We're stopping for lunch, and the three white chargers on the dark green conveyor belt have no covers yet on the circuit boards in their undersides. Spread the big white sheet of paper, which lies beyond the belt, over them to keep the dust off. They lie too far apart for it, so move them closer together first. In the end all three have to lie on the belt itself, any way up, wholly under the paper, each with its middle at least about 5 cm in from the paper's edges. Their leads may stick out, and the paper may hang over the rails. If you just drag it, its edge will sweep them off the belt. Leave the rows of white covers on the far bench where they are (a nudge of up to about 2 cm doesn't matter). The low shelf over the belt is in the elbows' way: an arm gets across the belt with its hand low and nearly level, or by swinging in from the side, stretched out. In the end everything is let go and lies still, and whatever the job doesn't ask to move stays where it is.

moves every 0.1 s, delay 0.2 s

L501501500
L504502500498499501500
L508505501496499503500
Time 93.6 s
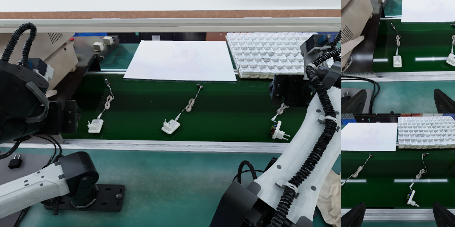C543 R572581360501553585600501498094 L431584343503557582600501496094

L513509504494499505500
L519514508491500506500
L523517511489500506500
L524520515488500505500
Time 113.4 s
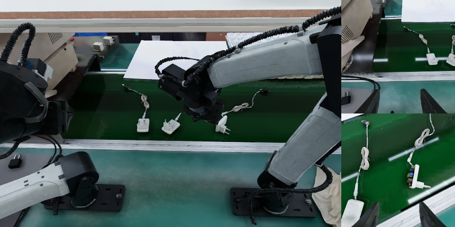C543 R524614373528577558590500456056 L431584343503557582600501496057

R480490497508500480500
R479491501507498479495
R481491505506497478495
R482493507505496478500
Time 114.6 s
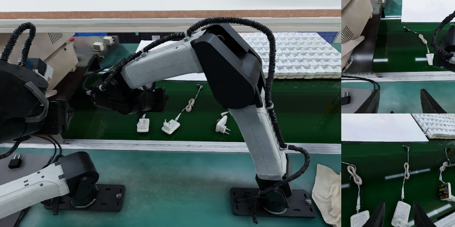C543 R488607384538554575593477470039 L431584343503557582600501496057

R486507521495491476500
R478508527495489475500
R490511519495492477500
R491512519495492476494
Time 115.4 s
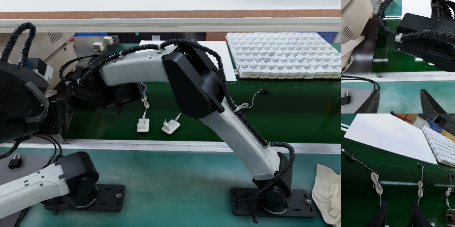C543 R470606396534546582589455488034 L431584343503557582600501496057

R495517527493491471500
R494517529494492474500
R503521535493491472500
R512525537491490470500
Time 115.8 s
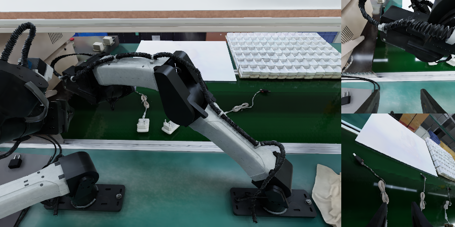C543 R461607405533543584582443497034 L431584343503557582600501496057

R512523534492491474500
R514523538493492477500
R515521539493491479500
R515521537494491481500
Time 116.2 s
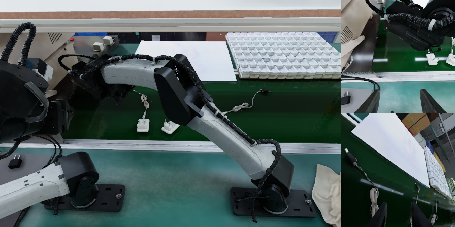C543 R464610414536541584568427507034 L431584343503557582600501496057

R517518540494491482500
R514508543495490484500
R511501541495490487500
R513504540494489487500
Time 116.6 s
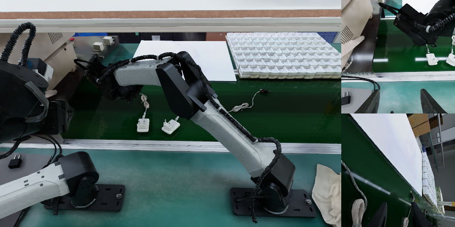C543 R470619424539539583549415518034 L431584343503557582600501496057

R515509539492488487500
R514512533492489488500
R518512530491487490500
R521516527489486491500
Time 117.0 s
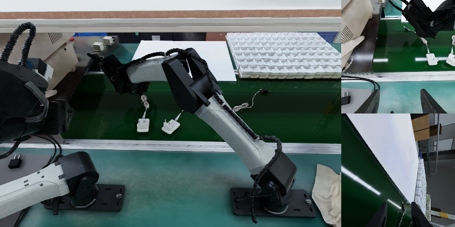C543 R477622437539539583532409528034 L431584343503557582600501496057

R519516520489487493500
R517511518490488497500
R514506514491488501500
R512504510492488502500
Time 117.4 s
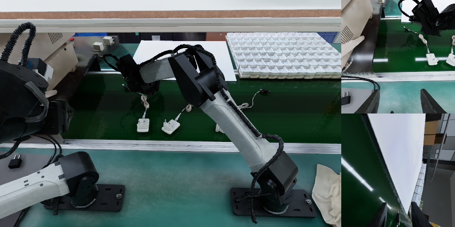C543 R485630444537545581518411542034 L431584343503557582600501496057

R508502508494490503500
R505503508495492504500
R503504507496493505500
R503505505496494505500
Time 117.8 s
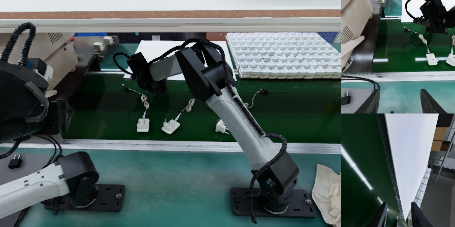C543 R490632445533551579513414550034 L431584343503557582600501496057

R504505505496495505500
R504502505497496505500
R503502504497497504500
R504505503497497504500
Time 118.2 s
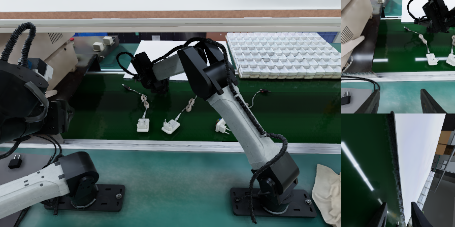C543 R491634446529555578512417554034 L431584343503557582600501496057

R504507503496497504500
R505509503495497504500
R505509502495497504500
R504508501496497503500
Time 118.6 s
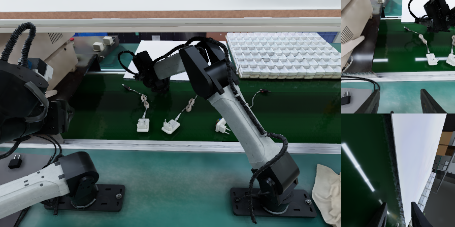C543 R491635447528556578513418555034 L431584343503557582600501496057

R504508501496497503500
R503508500496498502500
R503508500496498502500
R503508500497498502500
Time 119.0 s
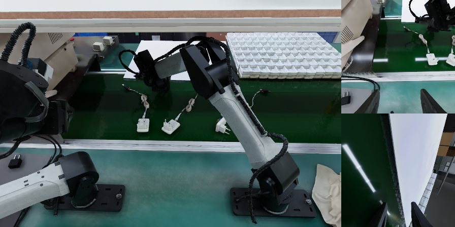C543 R492635448526557577514418556034 L431584343503557582600501496057

R503508499497498501500
R503508498
R502508497
R502507497
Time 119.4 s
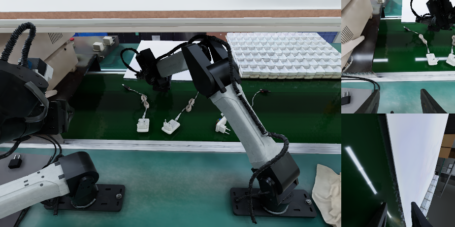C543 R492635448524559577515419557033 L431584343503557582600501496057

R502507497
R502507497
R502507497
R502507497
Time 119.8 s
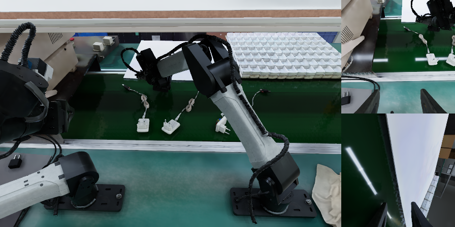C543 R492635448523559577516419557033 L431584343503557582600501496057

R502507498
R502507497
R502507498
R502506498
R502506498
R502506498
R502506498
R502506498
R501505499
R501505499
R501505499
R501505499
R501505499
R501505499
R501505499
R501504499
R501504499
R501504499
R501504499
R500507502
R499509506
R497509511
R496508514
R497509513
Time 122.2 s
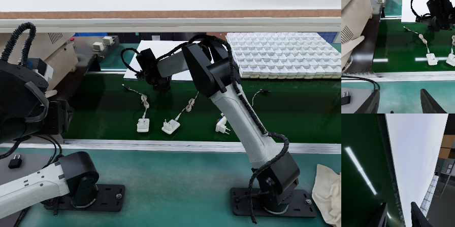C543 R492635449524558578515419556033 L431584343503557582600501496057

R498509510497498500500
R497509509497498500500
R497509508497498500500
R496509509497498501500
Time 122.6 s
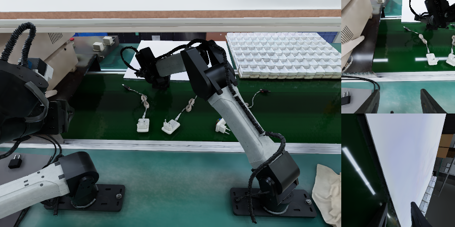C543 R491635453525557578515418555033 L431584343503557582600501496057

R496509508497498501500
R497509506497499501500
R497509503
R498509501
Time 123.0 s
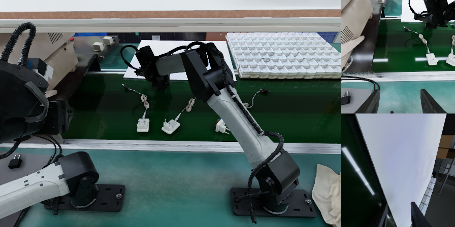C543 R490635456524557578514418556032 L431584343503557582600501496057

R498509501
R498509501
R498509501
R498509501
R498509501
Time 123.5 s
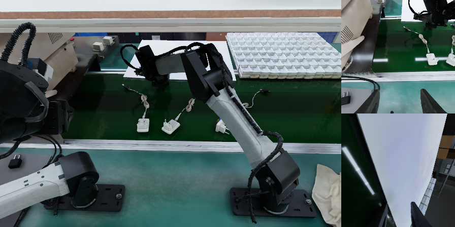C543 R490635456525558578514418556032 L431584343503557582600501496057

R498509501
R498509501
R498509501
R498509501
R498509501
R498509501498499501467
R498509501498499501467
R498502503500499502487
R498498504
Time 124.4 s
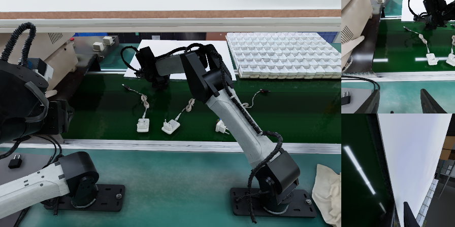C543 R490638455525559577512420558004 L431584343503557582600501496057

R498498503
R498498503
R498490499506500501496
R498482495511500499496
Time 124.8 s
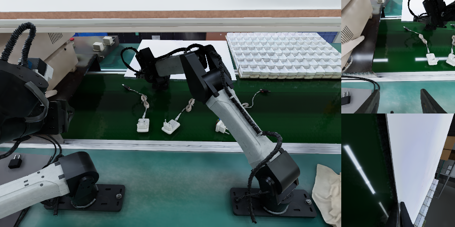C543 R490638455525559577512420558004 L431584343503557582600501496057

R498475490516500497497
R497467486519500495497
R496467489515501495497
R495468493512501496497
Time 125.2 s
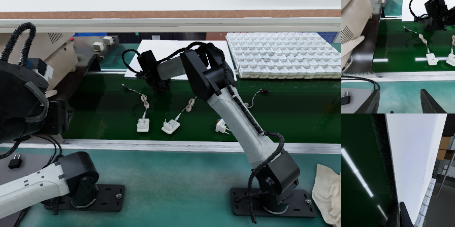C543 R491638454523554581512416553004 L431584343503557582600501496057

R492468497509501498497
R493469496508502499497
R493469496508502499497
R493470496508502499497
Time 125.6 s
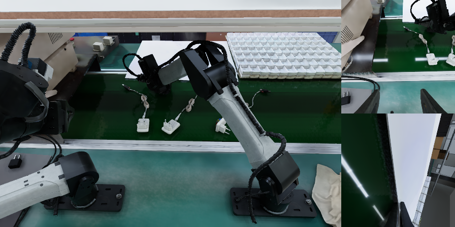C543 R492637453525550583510413549004 L431584343503557582600501496057

R493471497507501499497
R493472499507501501497
R493472501507501502497
R493473502507501503497
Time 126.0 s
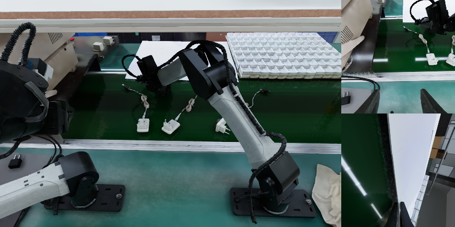C543 R492637452527548584506413548004 L431584343503557582600501496057

R494474504506501504497
R496475506506501504497
R497478507505501504497
R498485506504501504497
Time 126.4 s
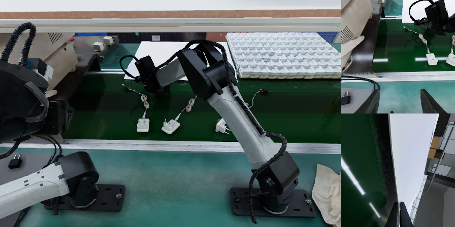C543 R491635450527547584505412547004 L431584343503557582600501496057

R499492505503501503497
R499495505503501503497
R499495504503501503497
R499495504502501502497
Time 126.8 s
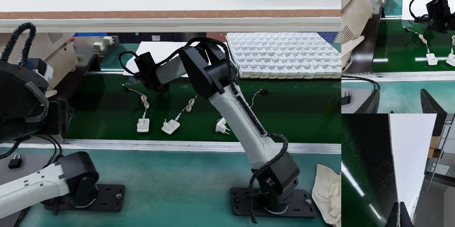C543 R491632451527545585506411545004 L431584343503557582600501496057

R499496504
R499498503
R501502501
R502505499
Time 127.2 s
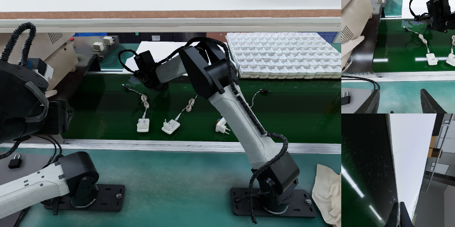C543 R490629452526544586508410543004 L431584343503557582600501496057

R502506499
R501506499
R501506499
R501505499
R501505499
R500500495502499499497
R499495491505499498497
R499485483511500495497
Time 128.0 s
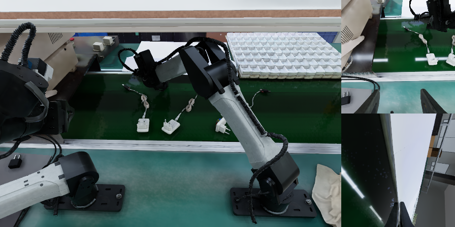C543 R490629452526543586509410542003 L431584343503557582600501496057

R497470477517500493497
R492454470523499493497
R490442467526499494497
R491444464524499495497
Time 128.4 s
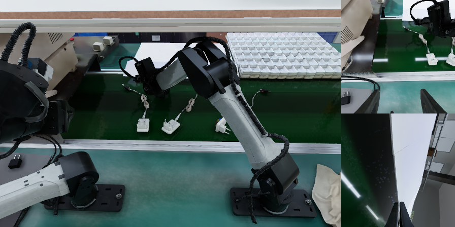C543 R491630447528536589504407537003 L431584343503557582600501496057

R492450461521500496497
R495459463517500497497
R497467460512500497497
R499471457508499497497
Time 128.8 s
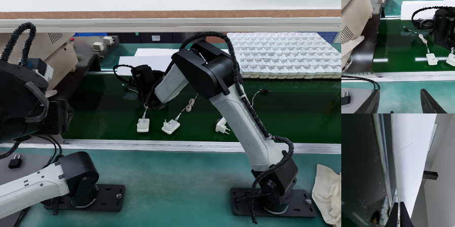C543 R488620435527516595499402517003 L431584343503557582600501496057

R500474454506499498497
R499477466504499499497
R501480466501499499497
R504484463498499498497
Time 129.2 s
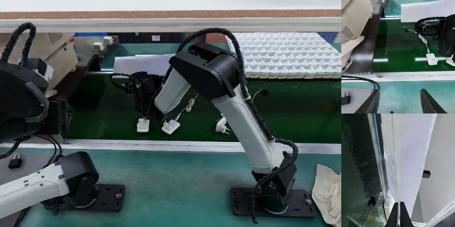C543 R487613421526508596497400509003 L431584343503557582600501496057

R507487455495498497497
R503492464495498497497
R505497463492498497497
R509503461489498496497
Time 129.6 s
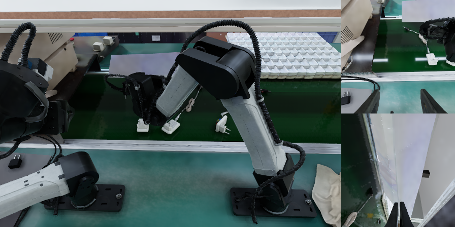C543 R488607412525508597499400509003 L431584343503557582600501496057

R512505453486498495497
R510506462489499495497
R512510461488499494497
R516516458486500493497
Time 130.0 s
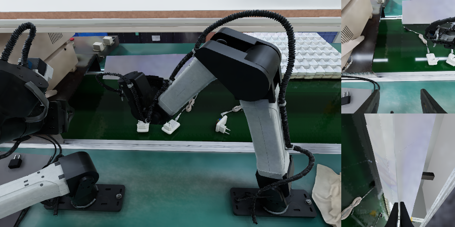C543 R487602401521515597502401514003 L431584343503557582600501496057

R517514450485499493497
R515509459488500494497
R515505460489501495497
R515505459488501496497
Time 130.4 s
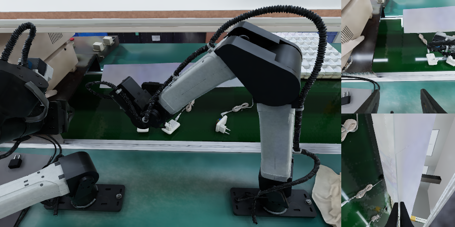C543 R489603388518525595502403526003 L431584343503557582600501496057

R516504452487500496497
R516503460489500495497
R518504460489501495497
R519505458489502495497
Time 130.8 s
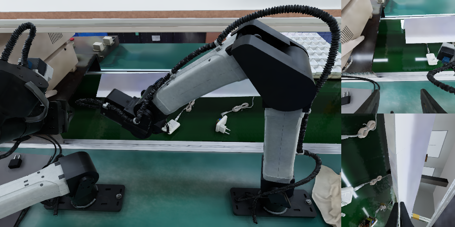C543 R489603376517533593504406533003 L431584343503557582600501496057

R518505451489501495497
R517504461491501494497
R519508463492502493497
R520511462492503492497
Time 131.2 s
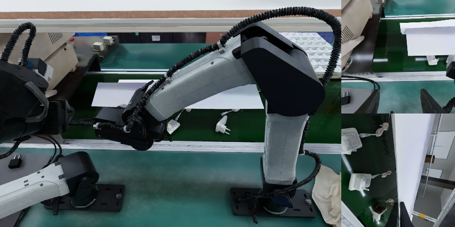C543 R489604364514541590507409540003 L431584343503557582600501496057

R518513460493502491497
R517525464494501490497
R519536471495502489497
R521530482496503488497
